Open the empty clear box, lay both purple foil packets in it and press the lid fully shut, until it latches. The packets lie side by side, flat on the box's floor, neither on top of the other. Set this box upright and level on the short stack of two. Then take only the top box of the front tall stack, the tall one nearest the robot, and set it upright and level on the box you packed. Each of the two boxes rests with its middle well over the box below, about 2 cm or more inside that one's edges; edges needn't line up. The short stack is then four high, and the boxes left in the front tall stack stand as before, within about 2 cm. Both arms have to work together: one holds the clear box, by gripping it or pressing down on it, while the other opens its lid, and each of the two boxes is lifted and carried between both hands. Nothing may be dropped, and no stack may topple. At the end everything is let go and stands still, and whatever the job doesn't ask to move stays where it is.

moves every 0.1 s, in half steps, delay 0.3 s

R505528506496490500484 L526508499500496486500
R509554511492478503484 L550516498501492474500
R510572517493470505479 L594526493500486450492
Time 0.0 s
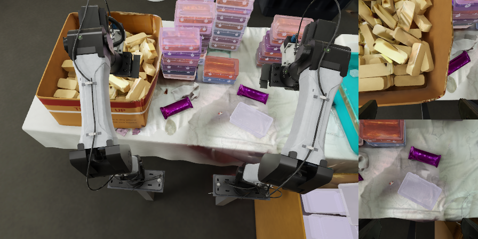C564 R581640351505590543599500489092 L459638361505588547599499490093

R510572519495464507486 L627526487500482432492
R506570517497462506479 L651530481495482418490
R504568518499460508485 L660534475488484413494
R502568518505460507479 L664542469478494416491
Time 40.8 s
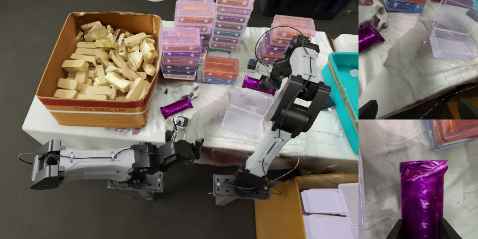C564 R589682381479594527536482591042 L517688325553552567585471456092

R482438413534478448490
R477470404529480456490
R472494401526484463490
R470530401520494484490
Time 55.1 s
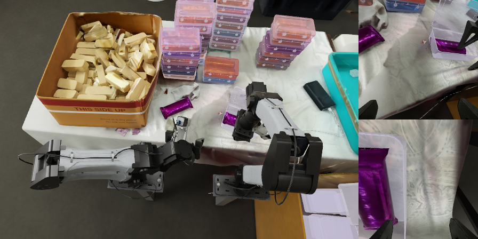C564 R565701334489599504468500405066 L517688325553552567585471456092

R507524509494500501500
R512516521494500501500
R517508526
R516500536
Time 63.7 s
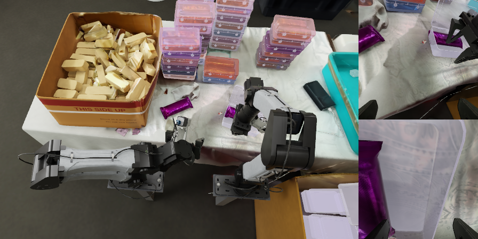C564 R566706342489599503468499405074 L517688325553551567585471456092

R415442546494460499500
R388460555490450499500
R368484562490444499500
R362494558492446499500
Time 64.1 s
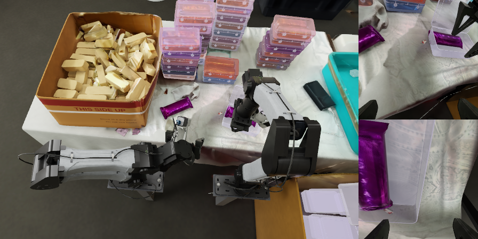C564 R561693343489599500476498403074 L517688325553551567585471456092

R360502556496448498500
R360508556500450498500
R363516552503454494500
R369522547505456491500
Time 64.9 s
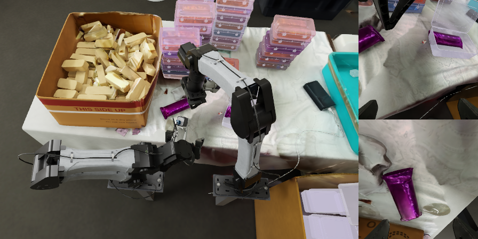C564 R514687365489599498531501405074 L517688325553551567585471456092

R485536508498488482500
R494526503498492486500
R500522498499494488500
R502522496499496490500
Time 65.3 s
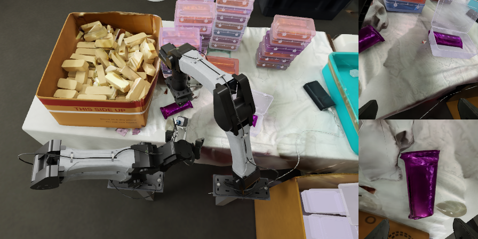C564 R504692369495600499542501409074 L517688325553551567585471456092

R500524496497496490500
R501524494497496490500
R500522496497496492500
R500514496497498494500
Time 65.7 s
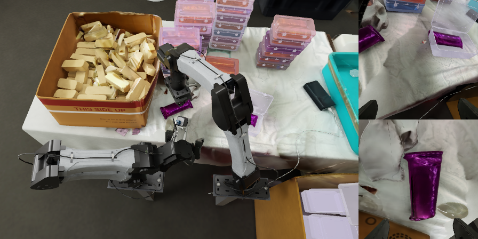C564 R503692370496600499543501410074 L517688325553551567585471456092

R502506498
hold
hold
hold
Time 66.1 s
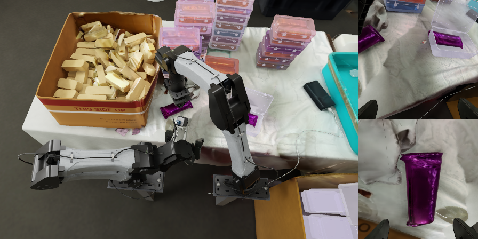C564 R503695369500600498544498410074 L517688325553551567585471456092

R500518496
R501538492
R505554487
R510558479496502496500
R508550483496502498495
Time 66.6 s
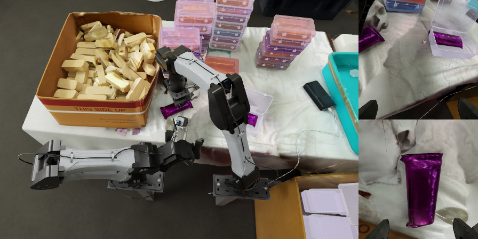C564 R503696370500600499544499410074 L517688325553551567585471456092

R510546483496502496495
R508532485496502496491
R509524487494502497493
R509518487496502496500
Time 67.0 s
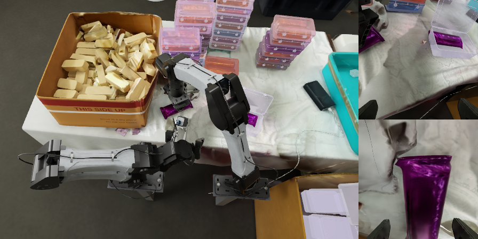C564 R503703369499600500545500411071 L517688325553551567585471456092

R509518487
R509516489
R509516487
R505510491496502498492
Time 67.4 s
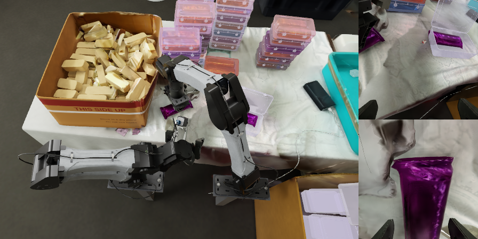C564 R503705369500600499545499411064 L517688325553551567585471456092

R503506494498502500492
R503506494
R503506494
R505504491
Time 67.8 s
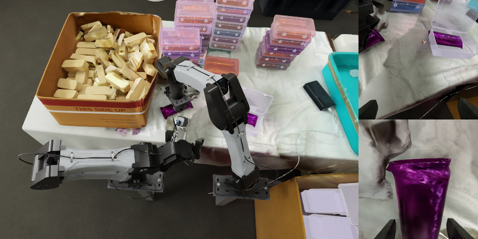C564 R504706368501600499545498410058 L517688325553551567585471456092

R503504494
R503504494496500498477
R502502496496500498477
R502502496498500500489
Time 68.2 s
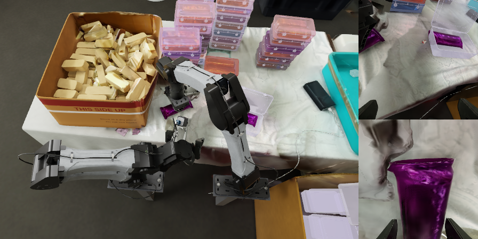C564 R503706369500600500544500410056 L517688325553551567585471456092

R500502498498500500492
R500502498498500500492
R500502498498500500492
hold
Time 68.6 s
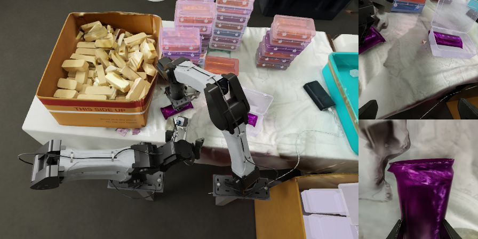C564 R504706368500600499544499410042 L517688325553551567585471456092

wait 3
R498478500
R496454502
R503428510503506506490
R505406526512510513490
R540396517510524515490
R578386513510538517490
R607388506510548513490
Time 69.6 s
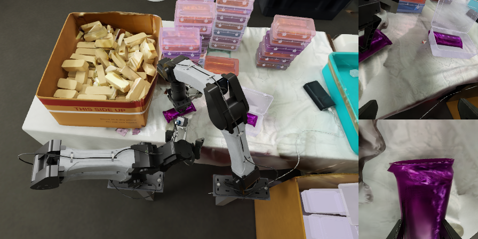C564 R507704363505599489543488411041 L517688325553551567585471456092

R622406492505552507490
R623430482502552502490
R624446478500552500490
R626450477504554498490
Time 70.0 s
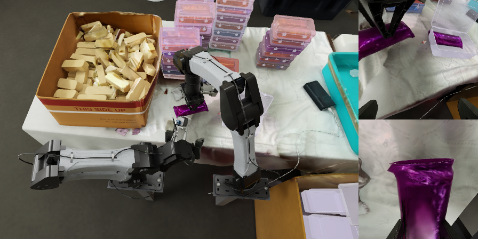C564 R521694360502598482525482405041 L517688325553551567585471456092

R628452477508554497490
R628460477509552495490
R628470477509552493490
R611486483510540497490
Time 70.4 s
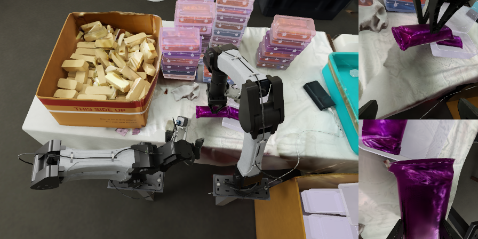C564 R544690354498596473496473404041 L517688325553551567585471456092

R597498487510530499490
R572500496512516499490
R555498506516508500490
R534488512518500498490
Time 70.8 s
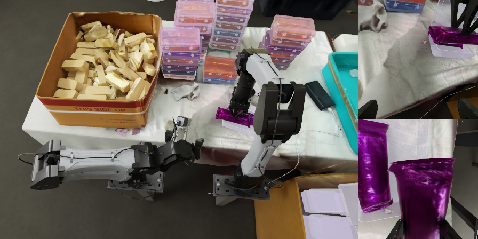C564 R563690347491594469469467411041 L517688325553551567585470456092

R520482516518498498490
R512480517518496496490
R512478517518498496490
R512478517518498496490
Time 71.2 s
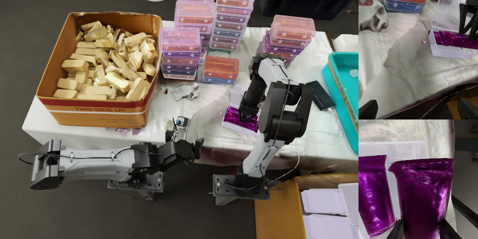C564 R570693345487594468463465414041 L517688325553551567585470456092

R512478519518498496490
R512480515514498496490
R509484511510500497490
R507490509506500497490
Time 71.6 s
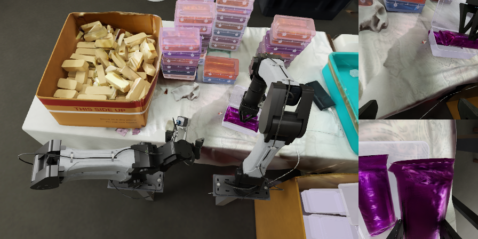C564 R570693345488594470464467413041 L517688325553551567585470456092

R505494509
R505496507
R503496508
R503496508
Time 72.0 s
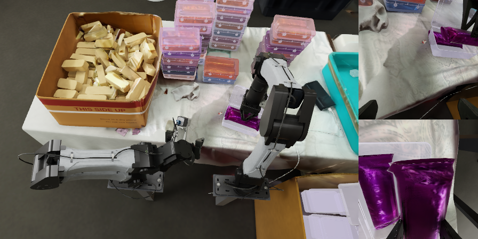C564 R571691346488596473464470412041 L517688325553551567585470456092

R501496506
hold
hold
hold
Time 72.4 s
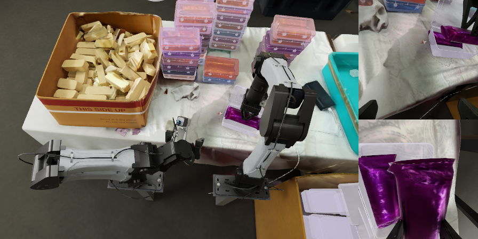C564 R572691347489596474464472411041 L517688325553551567585470456092

R502508496
R501516492
R501528490
R500540482
R497550476492500501490
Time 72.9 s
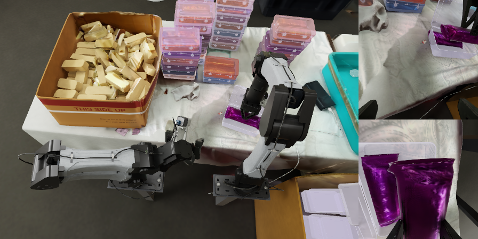C564 R572691348489596476464473411041 L517688325553551567585470456092

R497552476490500501490
R497550474488500501490
R497548476488500501490
R495548474486500502490
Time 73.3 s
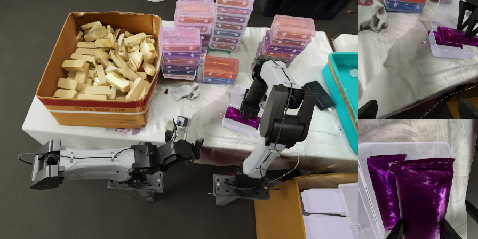C564 R572695349490597479463477410041 L517688325553551567585470456092

R495548472486500502490
R495542472484500504490
R495536472484500504490
R495532474484500504514
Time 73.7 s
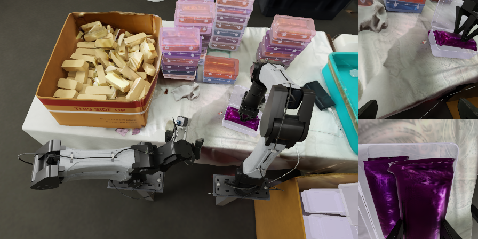C564 R572698349490598481463478410041 L517688325553551567585470456092

R495532474486500504500
R495530474486500504496
R495530472484500504487
R496522480488500503494
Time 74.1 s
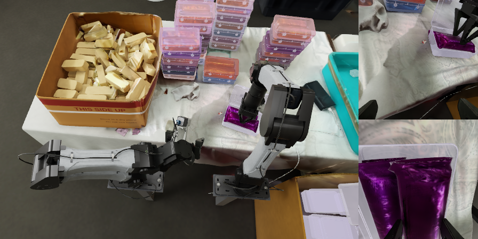C564 R573700349490598480463478410049 L517688325553551567585470456092

R497514488492500501500
R497506494
R498502496
R498500498500500500508
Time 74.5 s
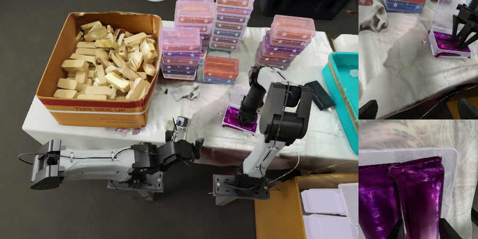C564 R572703347489596476463474411042 L517688325553551567585470456092

R498500498500500500508
hold
hold
hold
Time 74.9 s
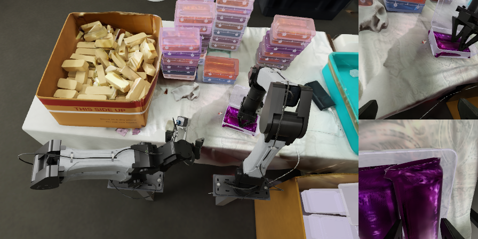C564 R572704346489596475463473411047 L517688325553551567585470456092

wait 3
R500482502
R500466504
R501450508
R502438520508500499500
R505440524510500499500
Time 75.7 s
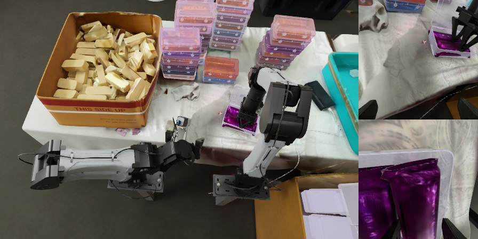C564 R572703345489596473463471412049 L517688325553551567585470456092

R505444524512500499500
R503456522512500499500
R502466520512500499500
R502474518512500499500
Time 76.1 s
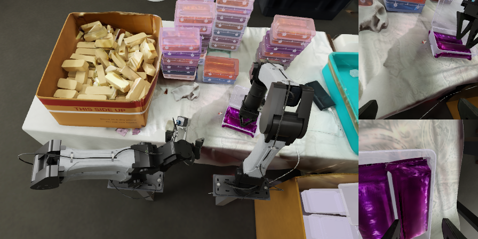C564 R572697344488594469464467413049 L517688325553551567585470456092

R502476518512500499500
R502476516512500499500
R502474516512500499500
R502478514510500499500
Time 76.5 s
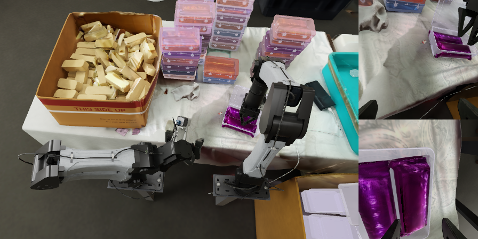C564 R572696345488595470464468413049 L517688325553551567585470456092

R501488508
R498496502
hold
hold
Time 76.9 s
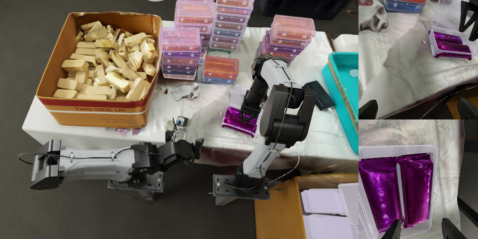C564 R572693347489596475463472411049 L517688325553551567585470456092

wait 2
R503474506502488502490
R505450511507478505490
R511432529517452508482
R515426539525432511487
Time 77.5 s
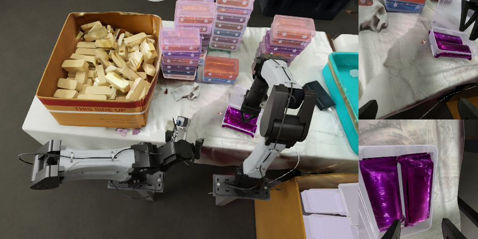C564 R572692346489596474464472411047 L517688325553551567585470456092

R519432544531414510483
R521440544533404506488
R523452544532400500486
R525460545532398494492
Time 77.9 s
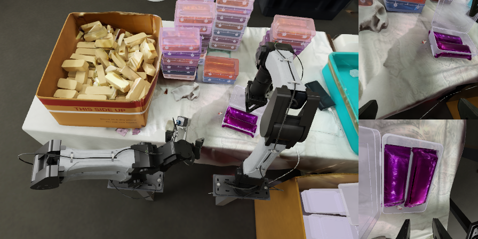C564 R573681351490598481486479403024 L517688325553551567585470456092

R532472553531396486490
R537478562532396478494
R544492567527396473500
R547500573522398467500
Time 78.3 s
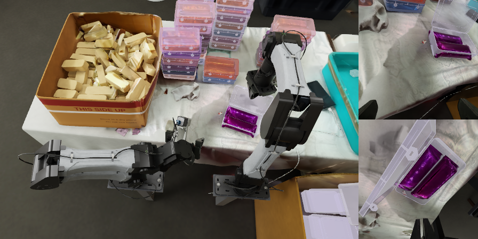C564 R575672359494600495533497405003 L517688325553551567585470456092

R544516567511402471500
R543532561497406476500
R535564544490418479500
R526586531488428483500
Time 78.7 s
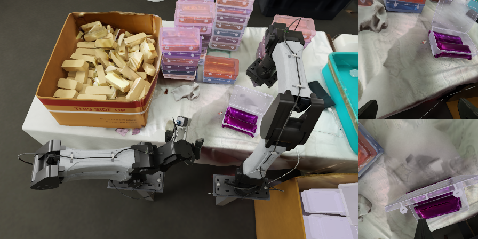C564 R579669371503599514574507434000 L517688325553551567585470456092

R512594503488438485500
R504606479483444488500
R494584450483454490500
R486550435487462491500
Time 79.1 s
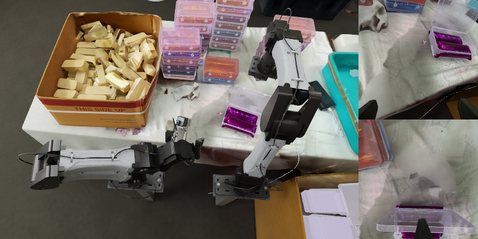C564 R582674380506598519595500468000 L517688325553551567585470456092

R477512422491460491500
R474490418497456490500
R468496415497444488500
R463510408492434487500
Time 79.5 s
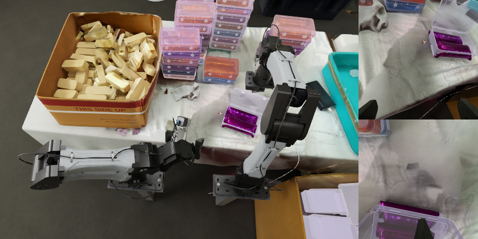C564 R581685373506599513599496490000 L517688325553551567585470456092

R463534408488426485500
R463548410488420485500
R471562423490424485500
R474568433490428485500
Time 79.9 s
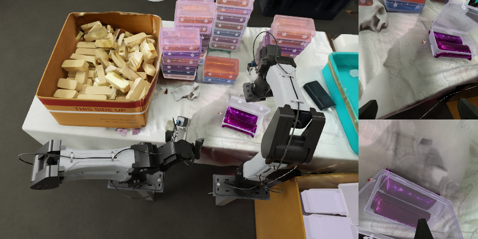C564 R576682359506598516598491516000 L517688325553551567585470456092

R482572448491448489500
R487576455491464491500
R492570465489480495500
R494564464488488497500
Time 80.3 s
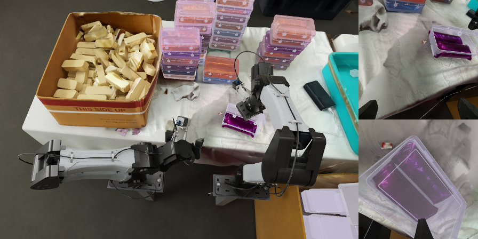C564 R571689348507598517586486549000 L517688325553551567585470456092

R495556470486492500500
R494558464482494500500
R494554464482496500500
R494548466482496500500
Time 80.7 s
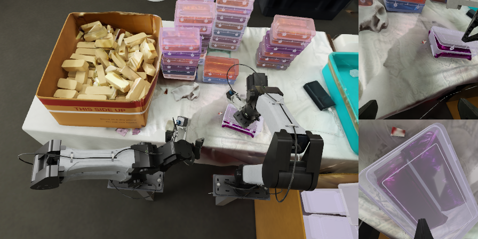C564 R570696345507598518580484558000 L517688325553551567585470456092

R494544466482496500500
R494544466482496500500
R494544466482496500500
R494544466482496500500
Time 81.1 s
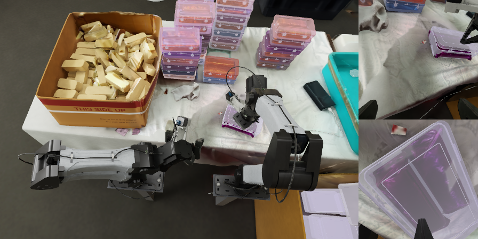C564 R570698345507598518580484558000 L517688325553551567585470456092

R497532472486498500500
R498516486492500501500
R498518486492500501500
R498518486492500501500
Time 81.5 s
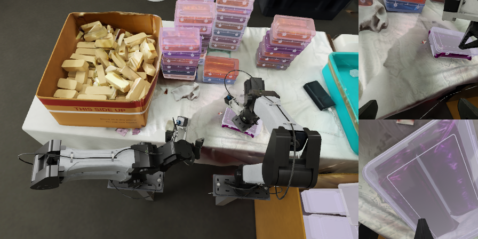C564 R569701342507599514579486560000 L517688325553551567585470456092

R500518486492500501500
R500518486492500501500
R500518486492500499500
R500518486492500499500
R500518486492500501500
R498518486492500501500
R498518486492500501500
R498516486492500501500
R498516486492500501500
R500518486492500501500
R500518486492500499500
R500516486492500499500
R500518486492500501500
R498518486492500501500
R498518486492500501500
R500518486492500501500
R500518486492500501500
R500516486492500501500
R501510492492500499500
R502502500492500499500
R503490508494500501500
R504478514
R502462516 L520500514502496500500
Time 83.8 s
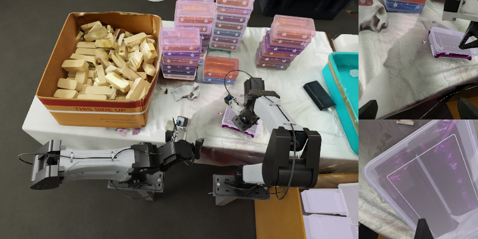C564 R569701342507599513579486560000 L517688325553551567585470456092

R505446526 L537498526
R510440533515504504500 L553504540502494504500
R516444530517508512500 L566496547504496504500
R533456522527518527500 L578494551506498501500
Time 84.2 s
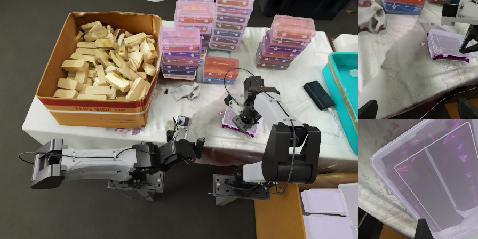C564 R569699340507600506579491561000 L519688326553550568585469457092

R545460521537526540500 L583498555508500499500
R554470514543528545500 L587500558512502499500
R553488504544526547500 L587506558512504501500
R554502498547524543500 L587514560517506506500
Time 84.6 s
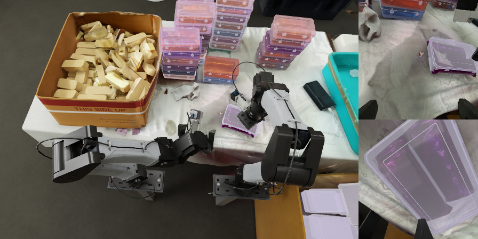C564 R574694342501599511584494554000 L530689335549549572587471461092

R556504500555522540500 L590518562519508510500
R552514500564516533500 L579526553517502506500
R550522500569510526500 L568532547512496499500
R522532501565494521500 L546538529506496497500
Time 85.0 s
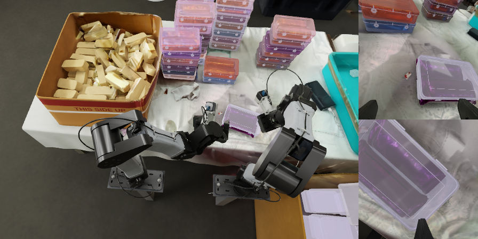C564 R587695341486594532595503532000 L545690346549542576587471459092

R501538506560484513500 L526538519502494500500
R485526512551478506500 L513534509
R483514510543480503500 L513530505
R489496511530486503500 L508518503
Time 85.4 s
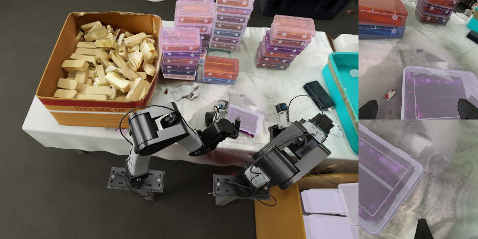C564 R598703339481578560597505524000 L556696352550537578586473458092

R493488511522492501500 L504510502
R499484510516496500500 L504498504
R501486506512500501500 L504498502
R503488506510500501500 L504498502
